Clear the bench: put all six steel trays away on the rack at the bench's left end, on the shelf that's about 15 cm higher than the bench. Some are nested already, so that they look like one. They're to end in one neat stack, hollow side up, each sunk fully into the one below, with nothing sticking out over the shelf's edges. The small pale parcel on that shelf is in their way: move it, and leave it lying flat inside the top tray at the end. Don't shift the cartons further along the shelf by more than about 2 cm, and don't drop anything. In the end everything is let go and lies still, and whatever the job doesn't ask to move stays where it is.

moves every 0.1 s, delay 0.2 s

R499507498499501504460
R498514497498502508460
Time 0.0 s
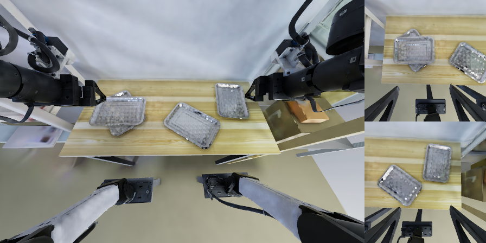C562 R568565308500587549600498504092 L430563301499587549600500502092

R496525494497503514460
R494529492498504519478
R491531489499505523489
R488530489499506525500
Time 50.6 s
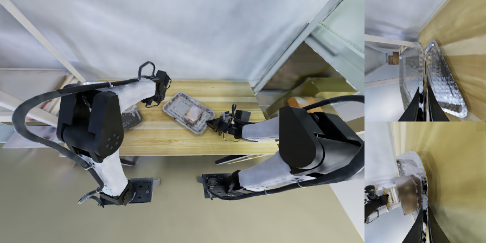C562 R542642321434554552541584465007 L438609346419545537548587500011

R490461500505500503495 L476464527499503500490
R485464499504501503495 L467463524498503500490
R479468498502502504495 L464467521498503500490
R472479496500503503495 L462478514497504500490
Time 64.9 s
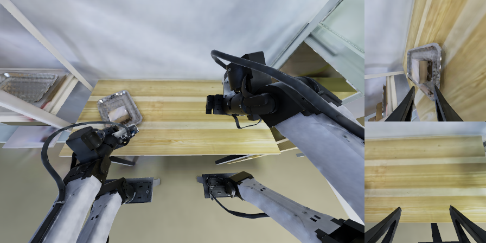C562 R542587312499584555600502499091 L428619302491556582536579450033

R509492495500496499500 L508509497497504499500
R507493495500497500500 L506507498498503499500
R503493496500497502500 L503504499
R501494496500498503500 L501502499
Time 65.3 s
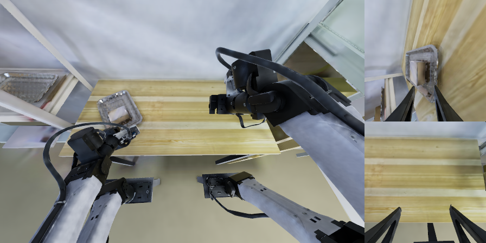C562 R544587312501583555600498501091 L429620301494557582534578448033

R500494495500498503500
R500495495500498503500
R500495495
R500495496
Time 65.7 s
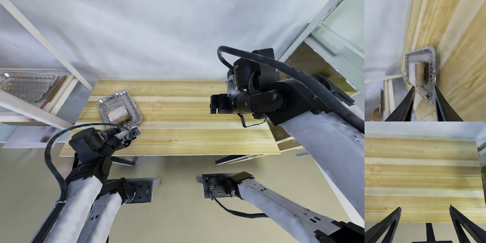C562 R545586312501584555600497502091 L430621301496558582534578447033

R499497498
hold
hold
hold
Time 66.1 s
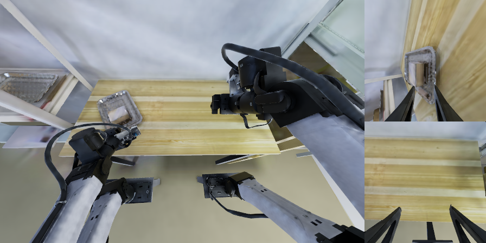C562 R545585312498583555600500503091 L430621301496558582534578447033

hold
L498510502
L497520505498500499500
L496530505497500499500
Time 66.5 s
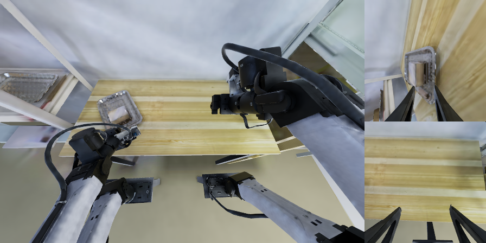C562 R545585311498583555600500503091 L430621301496557582534578447033

L495533505496500499500
L494530504
L493526505498500499500
L492521507500500500500
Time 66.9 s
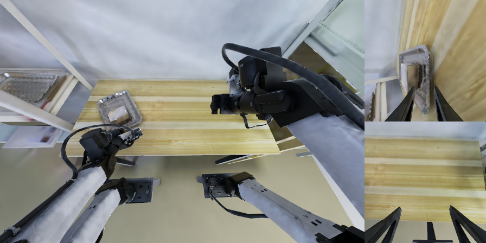C562 R545585311498583555600500503091 L429631303497560580534576445033

L492519507501500500500
L491515509503500502500
L490511511505500503500
L489508512506500505500
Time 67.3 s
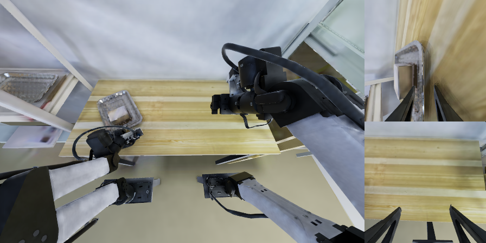C562 R545585311498583555600500503091 L427637307496558581534577446033

L489507512506500505500
L488507512504499504500
L487508512501499503500
L488507509
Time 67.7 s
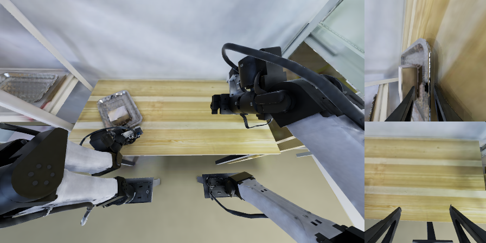C562 R545585311498583555600500503091 L424638312495549587528585455033

L490508504498498501500
L491507501498497500500
L491507501497496500500
L491508501497496500467
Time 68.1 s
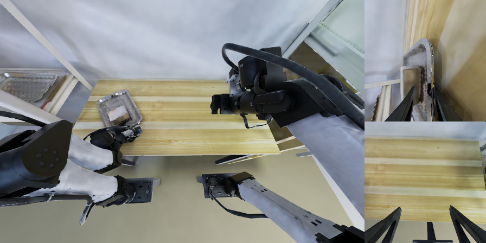C562 R545585311498583555600500503091 L424638314495546589526586457033

L491507501497496500467
L490500504500496502489
L490498504501497502491
L491498504501497502491
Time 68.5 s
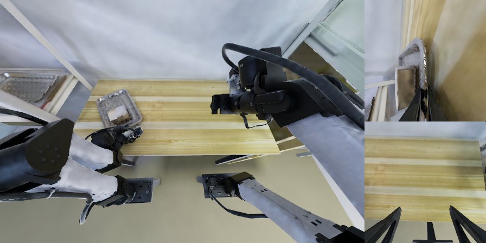C562 R545585311498583555600500503091 L424640314496549587527584454010

L492498503501497502491
L494498502
L495498501
L495498501
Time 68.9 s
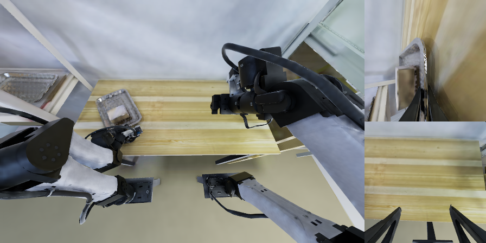C562 R545585311498583555600500503091 L423640314496549587528585454010

L496499500
L496490500
L497481500
L498471500
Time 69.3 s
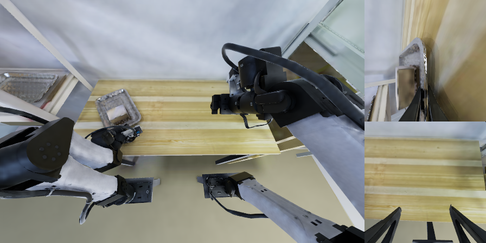C562 R545585311498583555600500503091 L422640315494549587528585455010

L499465500504500501491
L500459502506501502491
L502453506508502502491
L503443509510503503491
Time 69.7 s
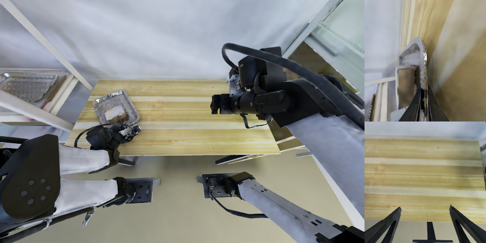C562 R545585311498583555600500503091 L421636312492554584529582450010

L503433513512504504491
L503429517514505505491
L503425520517506506491
L504432523518507506491
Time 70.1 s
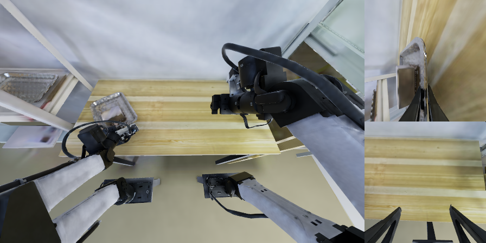C562 R545585311498583555600500503091 L421631308490560579533577446010

L505438525519509506491
L505445525519509506491
L507451522517509505491
L507453521516509505491
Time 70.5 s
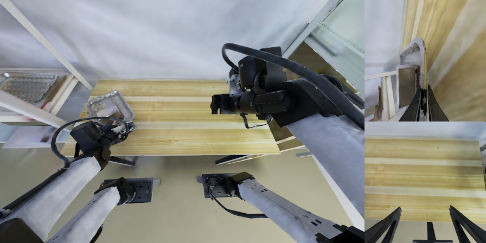C562 R545585311498583555600500503091 L420625308487559580534578447010

L507452521517509505491
L507455519516509505491
L508466515512508504491
L508483508506507502491
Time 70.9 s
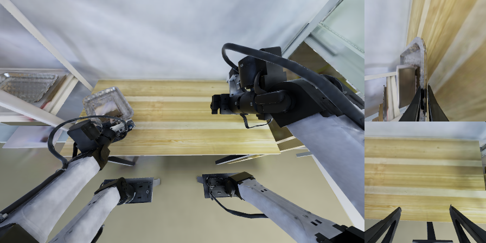C562 R545585311498583555600500503091 L420620311487554584531582452010

L507500501500504500491
L505508498497502499491
L502508497
L501506498
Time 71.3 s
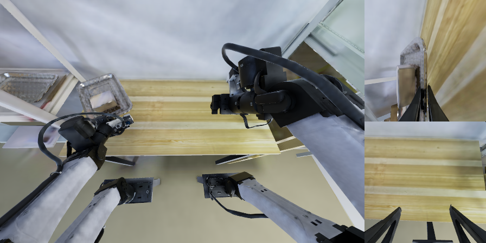C562 R545585311498583555600500503091 L421612314491545589526587459010

L500504499
L500504499
L500504499
L500504499
L500504499
L500504499
L500504499
L500504499
L500503499
L500503499
L500502499
L500502499
L500502499
L500502499
L501502499
L501502499
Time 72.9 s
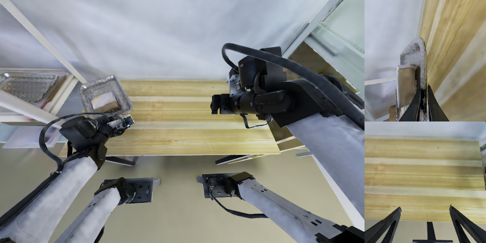C562 R545585311498583555600500503091 L421613314491546588526587457010

L501502499
L500502499
L500502499
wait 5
L498494504500495500491
L497488509500490500491
L494480514501484500491
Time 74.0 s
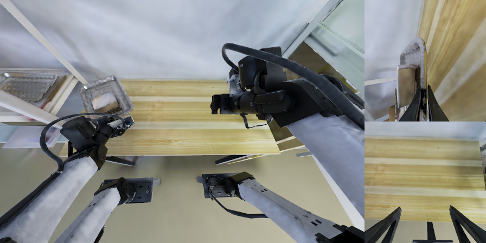C562 R545585311498583555600500503091 L421613314491547588526586457010

L488468520503478501491
L482456525506474503491
L477449526508472505491
L475448524508470505491
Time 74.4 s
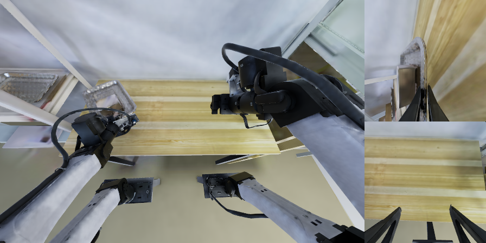C562 R545585311498583555600500503091 L425614316484553583531583453010

L475452521507469504491
L473455520506468504491
L471456519507468504491
L466456520507468505491
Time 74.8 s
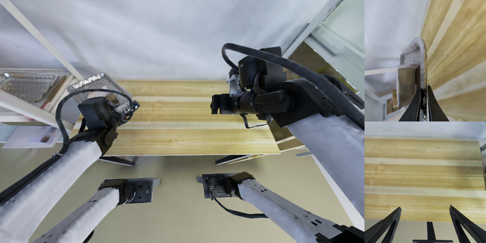C562 R545585311498583555600500503091 L423605323466551579536584461010

L462455520508468506491
L457457520507469506491
L454460520507469506491
L451464519506471506491
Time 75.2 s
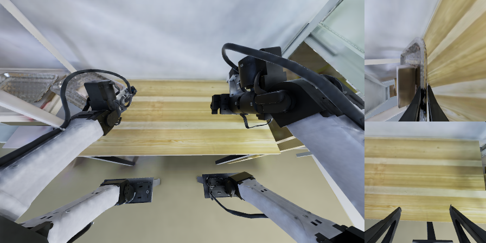C562 R545585311498583555600500503091 L418598332449550570543585470010

L448467517506471507491
L445468513505471507491
L444468511504470508491
L444468510504472508491
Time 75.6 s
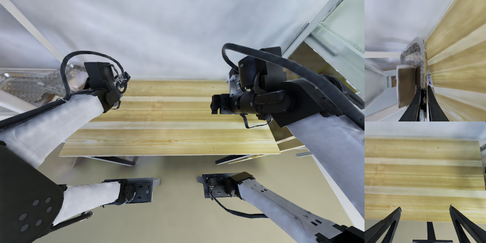C562 R545585311498583555600500503091 L409593342437549560546586479010

L444468508504473508491
L443470503504476508491
L442473499503478508491
L441476493502481507491
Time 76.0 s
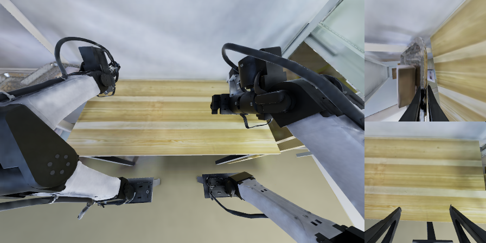C562 R545585311498583555600500503091 L397590351428548549549586487010

L441479490501483507491
L442481488500487506491
L444483488500490506491
L446483490500492506491
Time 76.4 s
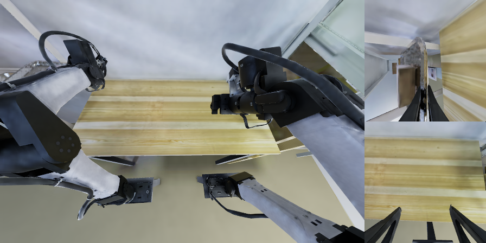C562 R545585311498583555600500503091 L382589353423547542550587494010

L447483491499493506491
L447483492499494505491
L447482492500494505491
L447481493501495505491
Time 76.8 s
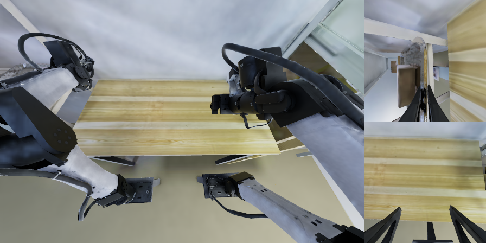C562 R545585311498583555600500503091 L367590352422548540550586495010

L448480494501496505491
L449480495501497505491
L451479496502497504491
L464479495501497504491
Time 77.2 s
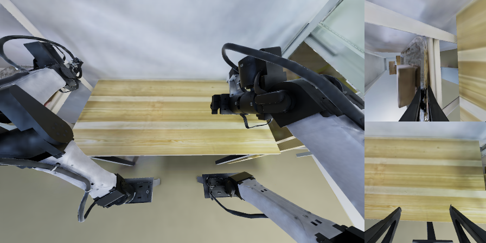C562 R545585311498583555600500503091 L353592352423549541551586494010

L468479494501497504491
L470478494501497504491
L468477495502497505491
L471476492502495505491
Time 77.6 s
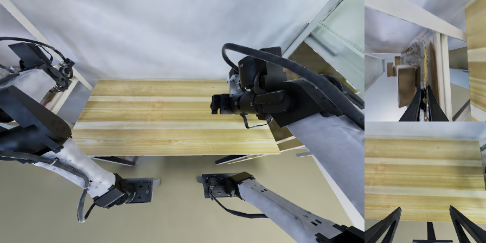C562 R545585311498583555600500503091 L343593353425550542553585493010

L473476490502495505491
L476475491502495505491
L477474492502495505491
L478475492502495505491
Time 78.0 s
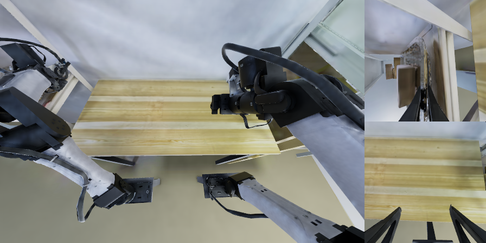C562 R545585311498583555600500503091 L338594354426551544553584492010

L479475492502495505491
L479476491502495505491
L479476490502495505491
L481476490502494505491
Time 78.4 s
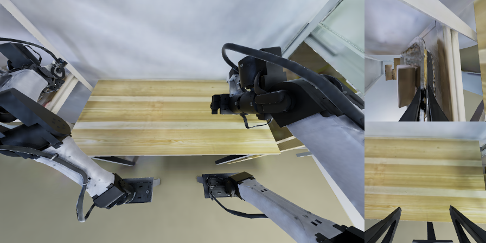C562 R545585311498583555600500503091 L335594354427551545554584492010

L484476490502494505491
L486476491502494506491
L487476491501494506491
L488476491501494505491
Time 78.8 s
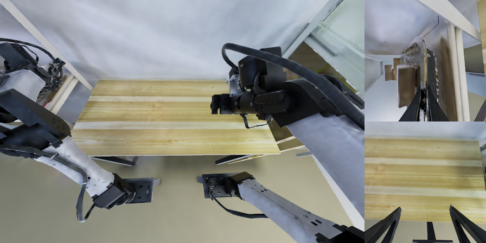C562 R545585311498583555600500503091 L333594354427551545554584492010

L487476491502494505491
L488478490502494505491
L490482491501495505491
L494488493501496503491
